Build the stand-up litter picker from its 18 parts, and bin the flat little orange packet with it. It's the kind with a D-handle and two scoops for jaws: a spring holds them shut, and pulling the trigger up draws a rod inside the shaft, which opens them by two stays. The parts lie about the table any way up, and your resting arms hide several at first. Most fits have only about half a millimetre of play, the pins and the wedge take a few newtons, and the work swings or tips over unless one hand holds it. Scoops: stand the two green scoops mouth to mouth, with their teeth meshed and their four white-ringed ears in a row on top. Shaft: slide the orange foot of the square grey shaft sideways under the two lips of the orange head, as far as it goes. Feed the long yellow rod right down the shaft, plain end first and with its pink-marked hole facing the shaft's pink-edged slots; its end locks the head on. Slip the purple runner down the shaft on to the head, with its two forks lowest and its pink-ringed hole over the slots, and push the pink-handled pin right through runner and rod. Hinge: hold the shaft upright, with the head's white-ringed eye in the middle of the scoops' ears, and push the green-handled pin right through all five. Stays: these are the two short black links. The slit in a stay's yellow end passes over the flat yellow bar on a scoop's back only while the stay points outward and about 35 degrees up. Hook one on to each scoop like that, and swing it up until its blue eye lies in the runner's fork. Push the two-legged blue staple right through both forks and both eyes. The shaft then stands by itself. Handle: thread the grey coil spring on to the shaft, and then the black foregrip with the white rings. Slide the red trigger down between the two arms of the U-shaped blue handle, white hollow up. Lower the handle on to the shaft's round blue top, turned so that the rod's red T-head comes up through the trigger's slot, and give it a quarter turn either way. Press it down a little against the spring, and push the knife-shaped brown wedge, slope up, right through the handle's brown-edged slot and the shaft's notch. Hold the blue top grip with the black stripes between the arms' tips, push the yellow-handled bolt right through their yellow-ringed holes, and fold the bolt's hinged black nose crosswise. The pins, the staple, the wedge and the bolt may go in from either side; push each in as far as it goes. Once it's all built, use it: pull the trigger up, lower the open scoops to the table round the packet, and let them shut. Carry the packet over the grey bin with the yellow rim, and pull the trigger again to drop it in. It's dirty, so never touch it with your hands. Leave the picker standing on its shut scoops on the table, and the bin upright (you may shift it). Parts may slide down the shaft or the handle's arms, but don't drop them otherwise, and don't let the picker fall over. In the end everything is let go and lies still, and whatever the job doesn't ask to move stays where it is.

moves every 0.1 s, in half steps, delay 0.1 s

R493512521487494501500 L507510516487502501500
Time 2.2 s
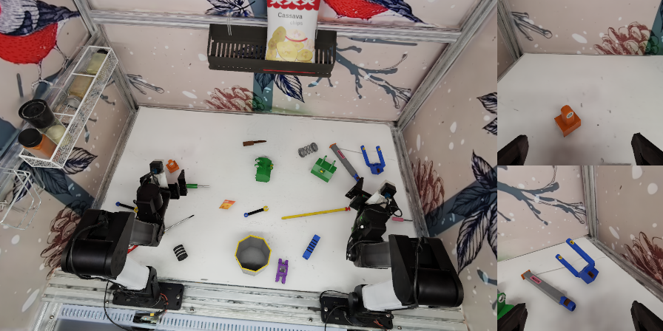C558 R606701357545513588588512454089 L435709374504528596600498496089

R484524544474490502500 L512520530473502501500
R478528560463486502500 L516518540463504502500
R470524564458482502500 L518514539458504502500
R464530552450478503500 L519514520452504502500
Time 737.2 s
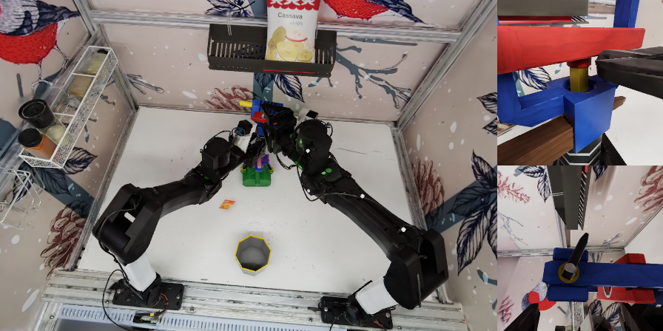C558 R508643378444505583504600497067 L511674385573510567568497427031

R487466449510536507500 L463422430522534485490
R495490463504534504500 L470422434522530485490
R484498454503534503500 L469422430522532485490
R485498456503538503500 L468422426522536485490
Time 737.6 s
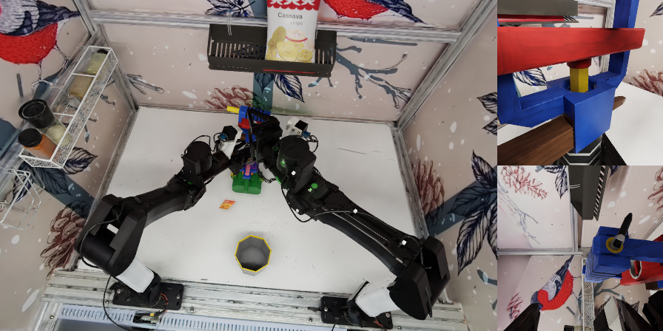C558 R502639370454501589502600500067 L504674378580510559560496420031

R494498467503534503500 L473422432522532485490
R481502460501534504500 L466422427522534485490
R480502464500536503500 L465422423522536485490
R486496471501534504500 L469424430522534485490
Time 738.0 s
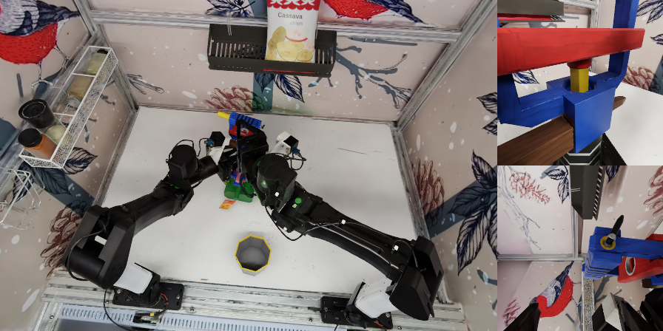C558 R496640362467501594502600500067 L496674370586509549550494414031

R482492467501530504500 L472424433523532486490
R493490476501530504500 L479424437524532485490
R492492477501528504500 L477424439524530485490
R491496476501524504500 L480424442526526486490
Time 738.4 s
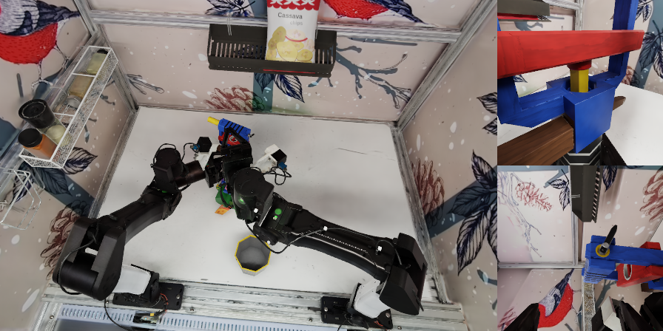C558 R490639356477500597501600500067 L491674364591508540540492409031

R500500486501518501500 L490424452524522488490
R502500490501516501500 L492424457527520488490
R502496493500514503500 L494424462527518488490
R496496490500512503500 L491426464527516488490
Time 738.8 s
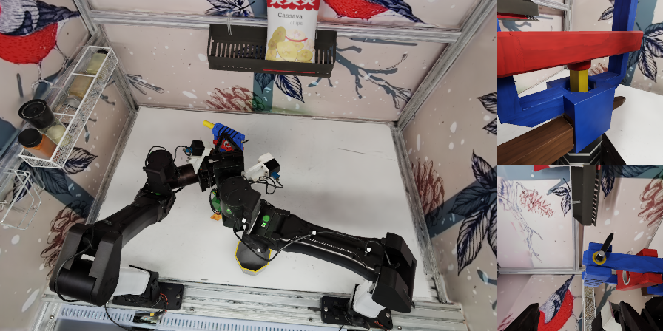C558 R488639353485499599501600501067 L488674360594507533534490407031

R495498489500510503500 L491424464529514489490
R495504489500508500500 L491426464529514489490
R493504490500508500500 L491426464529514489490
R495502491500506500500 L494426470530512491490
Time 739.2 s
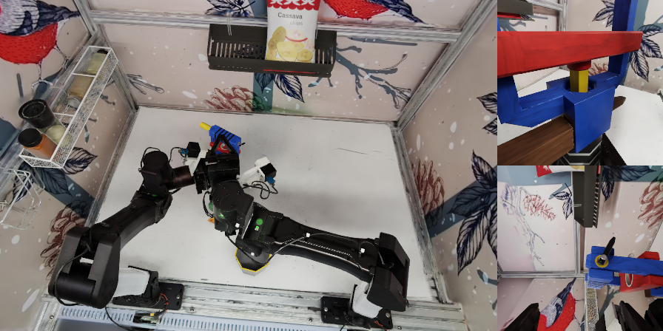C558 R486638351488499599500600501067 L486674358595507530531488406031

R499500496 L498426474530510491490
L500426477531508489490
L500426480533506491490
L502426482533506491490
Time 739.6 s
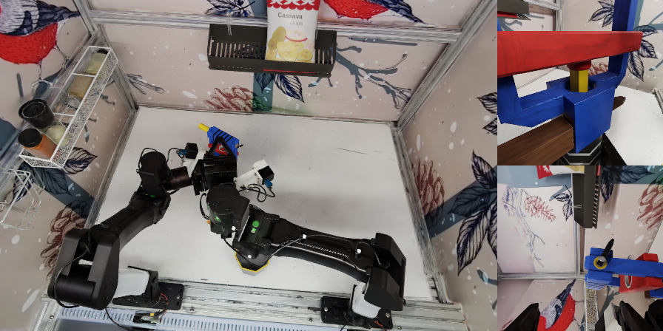C558 R486638350490499600500600501067 L486674357596506528529487405031

L500426483533506491490
L502430484531506492490
L500440492528504492490
L501454499526500495490
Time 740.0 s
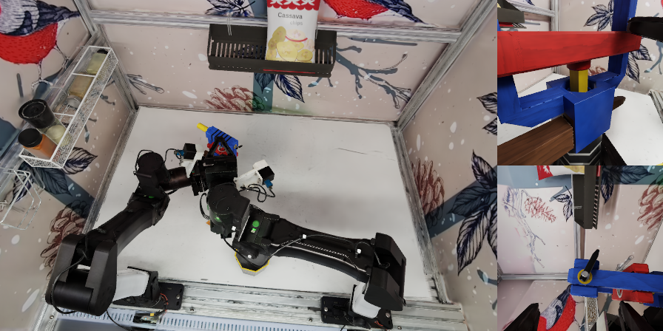C558 R486638350490499600500600501067 L486669354597503526526491404031

R500504503 L501462504521500496490
R500506503 L501466504521500496490
R500508503 L500468503520500498490
R500510503 L501470501517500498490
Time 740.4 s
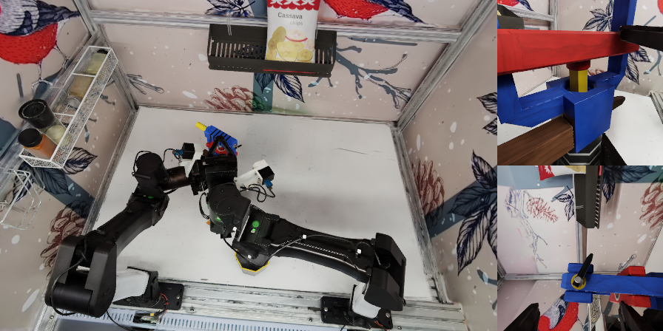C558 R486637349490498599498600502067 L486668355597501526526493404031

R499512501497500494500 L501476501514500497490
R499512501497500494500 L501488501510500499490
R501510501
R503506503 L501514501494498503490
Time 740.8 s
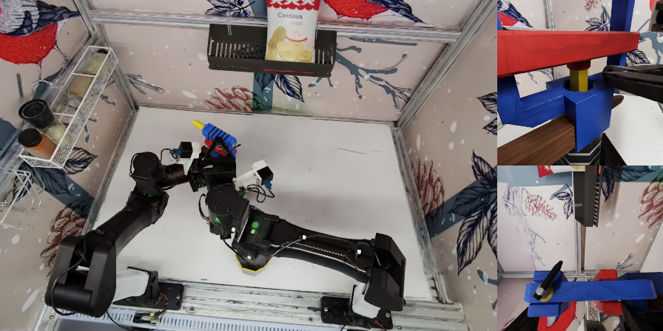C558 R485638349489499599501600501067 L486662354597497524524503403031

L500516503491498503490
L500516503491498503490
L499514504490498501490
L500512503492498500490
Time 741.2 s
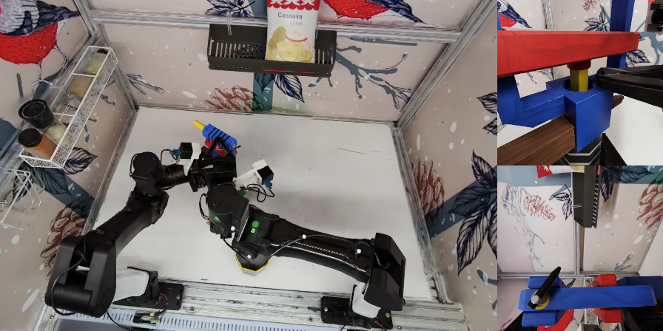C558 R485638350490499599501600501067 L486663354597498524524502403031

L500510503493498501490
L500508503494498500490
L500508503
L499504501
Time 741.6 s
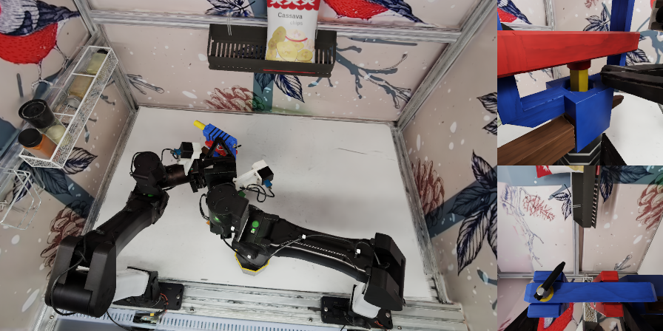C558 R485639350490500599502600501067 L486664355597499525525500403031

R500496497
R499496499
R500496500
hold
hold
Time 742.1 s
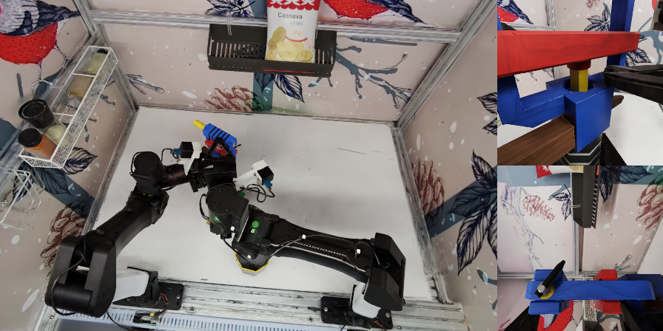C558 R485639350490500599501600501067 L486664355597499526526500403031

R499496499
hold
hold
hold
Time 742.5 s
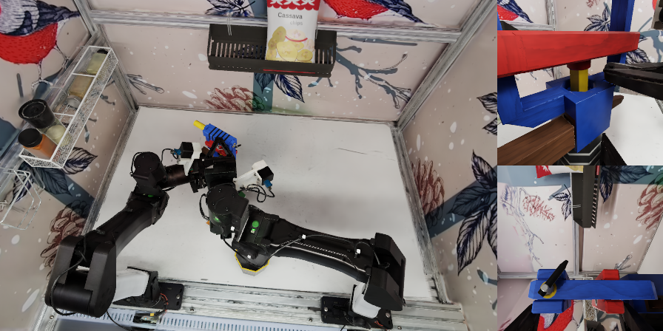C558 R485639350490500599501600501067 L486664355597499526526499403031

hold
hold
hold
hold
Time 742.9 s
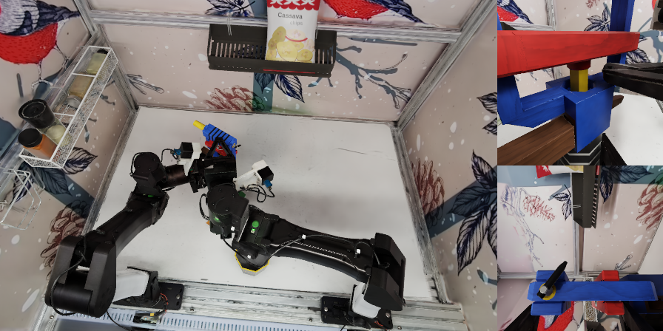C558 R485639350490499599501600501067 L486664355597498526526500403031

hold
R490498487 L492502486500502500490
R481498474 L481502471500506500490
R471498461 L471500456499508501490
R463496450 L466494447501512501490
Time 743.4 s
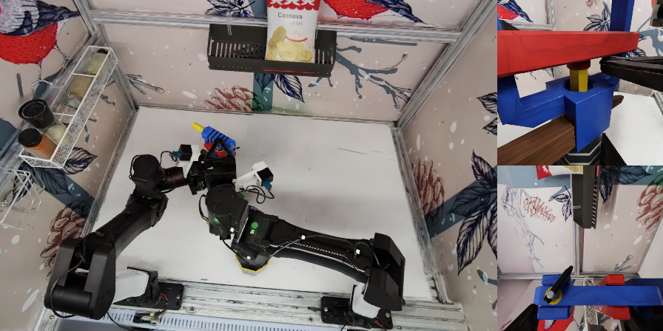C558 R484639348490500600501600501067 L484665352597499525525499403031

R472496463 L475492457501510501490
R481494468 L480500461499512501490
R485494476500502500500 L481506466496510501490
R481496471 L481508466496510501490
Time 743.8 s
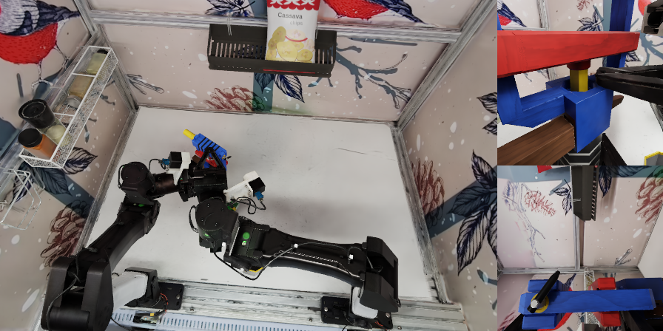C558 R480639342490499599499600501067 L480664346598498521521501402031

R481496474 L484504471496508501490
R483498477 L488500476497508500490
R486498483 L489502480496506501490
R486498483500498497500 L488504481496506501490
